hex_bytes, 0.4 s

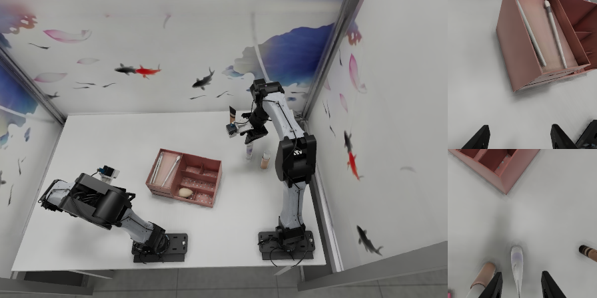R 65 819 548, -36 93 -9, -40 -7 91, 40. L -372 876 346, 60 64 47, 79 -38 -49, 60. Camera 990, -2 85 52, 100 2 0

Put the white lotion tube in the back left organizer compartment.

6D78137AC7D685690695B8008008008008008005D4
